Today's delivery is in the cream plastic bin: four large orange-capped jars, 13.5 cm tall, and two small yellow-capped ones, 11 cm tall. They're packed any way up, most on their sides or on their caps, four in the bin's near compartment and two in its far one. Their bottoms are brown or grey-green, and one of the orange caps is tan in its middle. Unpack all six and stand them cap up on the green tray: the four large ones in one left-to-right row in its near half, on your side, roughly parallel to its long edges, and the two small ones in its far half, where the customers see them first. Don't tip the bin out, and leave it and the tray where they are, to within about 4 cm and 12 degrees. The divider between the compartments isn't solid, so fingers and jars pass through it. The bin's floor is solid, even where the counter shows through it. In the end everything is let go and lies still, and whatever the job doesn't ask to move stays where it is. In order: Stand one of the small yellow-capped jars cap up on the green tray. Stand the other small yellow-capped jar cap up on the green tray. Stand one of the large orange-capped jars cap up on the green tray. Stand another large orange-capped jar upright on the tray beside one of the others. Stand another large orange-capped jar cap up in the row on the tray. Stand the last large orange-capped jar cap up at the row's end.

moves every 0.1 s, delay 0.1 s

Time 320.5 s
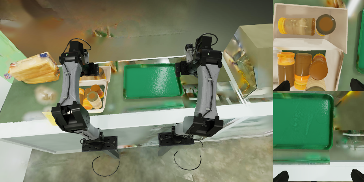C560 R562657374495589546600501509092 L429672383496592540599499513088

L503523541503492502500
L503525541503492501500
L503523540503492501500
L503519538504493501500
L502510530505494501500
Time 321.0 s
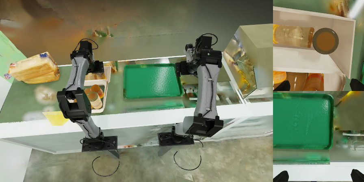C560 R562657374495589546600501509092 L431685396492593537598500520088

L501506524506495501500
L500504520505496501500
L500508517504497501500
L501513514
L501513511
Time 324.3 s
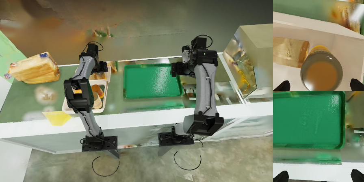C560 R554661374484590541599515506092 L431700408490593536597501524088

R449503512497505530500 L495520511
R448502512497505530500 L496520509
R448498512498504531500 L497520506
R448496513498504531500 L496521505
R450493513498504531500 L498512503502501500492
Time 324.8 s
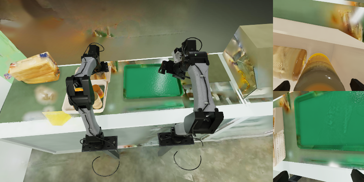C560 R537665377459583537589545498092 L431705412490592538597500524088

R450490513498503531500 L499503502502501500492
R451488513498502531500 L498501501502501500484
R451486513498502531500 L497501500502500500484
R452485513498502531500 L497501500502500500484
R453484513498501531500 L497501500502500500484
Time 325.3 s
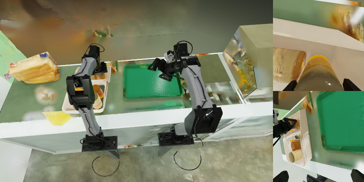C560 R521666380436568535570571489092 L431706413490592538597500524065

R459482512498501528500 L496486503505500500484
R465480511499500526500 L497471506508500500484
R469481510500499523500 L499457509510501500484
R475483508500499519500 L499453510511501500492
R473484507499498519500 L498440506513500494492
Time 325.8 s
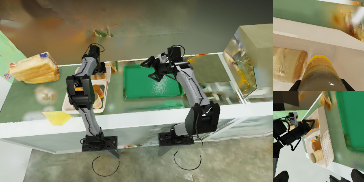C560 R509666384421551534548586481092 L430705412489592538597502525054

R470485508498498521500 L497431500513499488492
R472487507498497519500 L497431496513499486490
R470487508498497520500 L498425494514498482490
R469484510498498521500 L503423492515499478490
R474485507499498518500 L507435493513500481490
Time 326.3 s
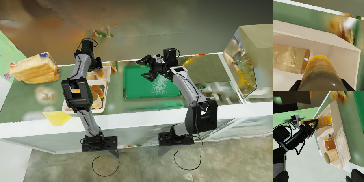C560 R501665386413537533530592475092 L428693411497591542595490528054

R473486510500499515500 L511436492514501478490
R472488513501500512500 L514436491514501476490
R477490510502500509500 L520440491515501472490
R486493507502500506500 L525443493516501470490
R497490505503501503500 L533446494516502469490
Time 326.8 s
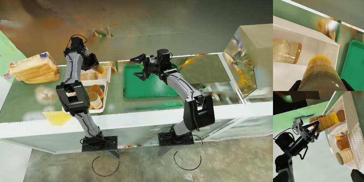C560 R491664389409526531517594471092 L429681408516586548588466532054

R500488504504501502500 L539453493515503468490
R500490503503501502500 L542459494515504467490
R500490503503501501500 L543461496516505467490
R500490503504501501500 L543459497517505467490
R500490503504501501500 L542456498518505467490
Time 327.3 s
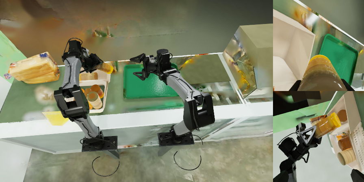C560 R491664389408525532515594470092 L440678404541575552571438533054

R500490503504501501500 L541453498518506467490
R500490503504501501500 L538452496519507468490
R500490503504501501500 L537452494519508468490
R500490503504501501500 L536452492518509468490
R500490503504501501500 L534450490518510469490
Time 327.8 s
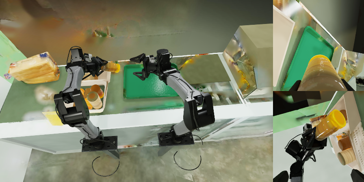C560 R491664389408525532515594471092 L449678403560555558544417533054

R500491502504500501500 L532448488519511470490
R500492502503500501500 L528448484518511471490
R500493501 L525449482517511472490
R500493501 L521450481516512474490
R500494501 L518452480515512476490
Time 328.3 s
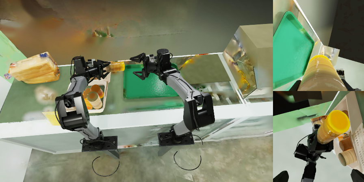C560 R491663389408524532515595472092 L456677400573531561513406532054

R500494501 L514452482515511484490
R500494501 L511457482514510487490
R500494501 L509462483513510489490
R500494501 L508470481511509489490
R500494501 L508473481509509490490
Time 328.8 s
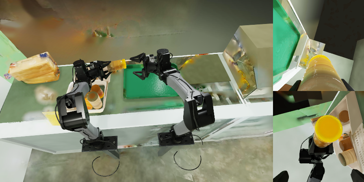C560 R491663389408523532515595472092 L459674398579514560493405531054

R500494501 L507475481509509490490
R500495500 L506476484510508494490
R500497500 L505480486510507497490
L504482490510506500490
L504484492509504501490
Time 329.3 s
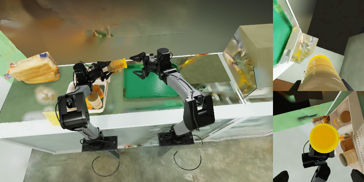C560 R491661390408523533514595473092 L461670396582505557484407532054

L504486492508504501490
L503487492508504501490
L502487492509503502490
L502487492509503502490
L502487492509504502490
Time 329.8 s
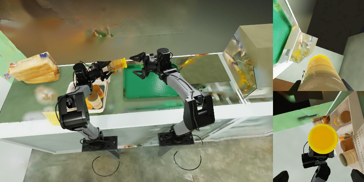C560 R491661390408523533514595473092 L461670396582505557483407532054

L501487492509503502490
L502487492509503502490
L502487492509504502490
L502487492509504502490
L502487492509504502490
L503487492509504502490
L502487492509504502490
L502487493509503502490
L502487493509503502490
L503487493509503502490
R493503507 L502488493509503502490
R487506513 L502488493509503502490
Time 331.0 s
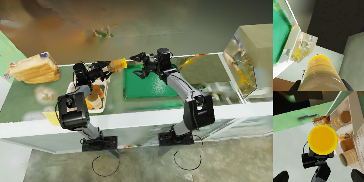C560 R491661390408523533514595474092 L461670396582504556483407532054

R478511518 L502488493508503502490
R471520521498499500500 L502489493508503502490
R468526520496499500500 L502489493508503502490
R468523518497500500500 L502489493508503502490
R470518516 L503489493508503502490
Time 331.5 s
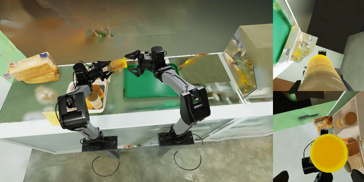C560 R483662394408521532513596475092 L461670396582504556483406531054

R472515515 L502489493508503502490
R476516514 L502490494507503501490
R479518513 L502490494507502501490
R481519511 L502491495506502501490
R481518510 L501493495505502501490
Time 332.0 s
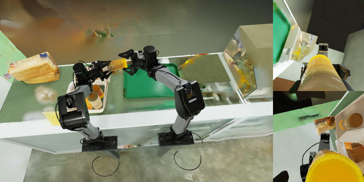C560 R474663398407520532513596476092 L461669395583503555484405529054

R488518507497500499492 L501493495504501501490
R494518503497500498492 L501493495504501501490
R497518502497500498484 L501494495504501501490
R497516502498500498484 L501494495503501501490
R497515502498500499484 L501495495503501501490
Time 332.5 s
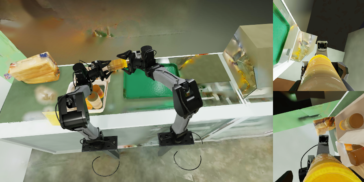C560 R472664398408521532513596475076 L461668395583502555485405527054

R497512503499500499484 L501497495
R496510503500500500484 L501497495
R496509503501500500484 L501498495
R495501505504500502484 L501502497498501500529
R493495506506500503484 L500505498496500500529
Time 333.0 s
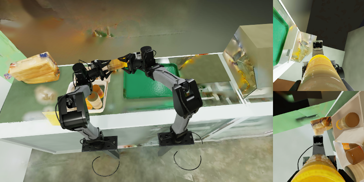C560 R472666398408524532515595471054 L461667395583501555485404524058

R493495505506499503492 L488506488495501500519
R492495504506498503492 L477507479495501500500
R492496503505498503492 L479505479497501501500
R501486506510499500490 L481507486499500505500
R510476509515500497490 L485510495500500508500
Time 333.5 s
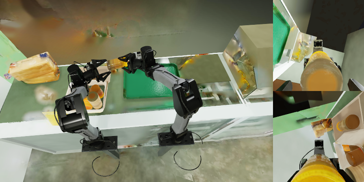C560 R472666399409524533514595472054 L455667393582503557485404526082

R518488514514501490490 L483517502499499510500
R524502516512502484490 L481517506499497512500
R522510513509502484490 L486518504499498511500
R522521511505501481490 L488523502497498512500
R523527510503501479490 L487526502496498513500
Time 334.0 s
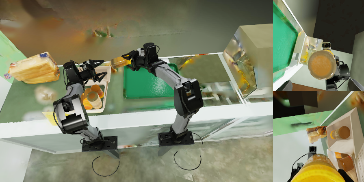C560 R479667404414533539527594479054 L450670393581511558497403523082

R520522510503500482490 L487524503496497512500
R525526513503501479490 L486526501495497516500
R530532514502501476490 L485529499494498520500
R522527511502500481490 L488524499494498516500
R526528511501500479490 L490525495493500518500
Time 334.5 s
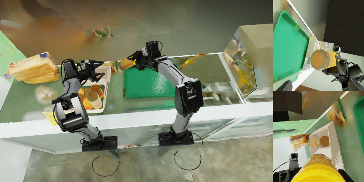C560 R489674408426551543548586481054 L446674395576525559514404522082

R529529512501500477490 L493527491492502520500
R522523511501499482490 L494521492493502516500
R528525512501500480490 L494519489492503518500
R531528512501500477490 L492521486491503521500
R524523510500499481490 L494517488492503517500
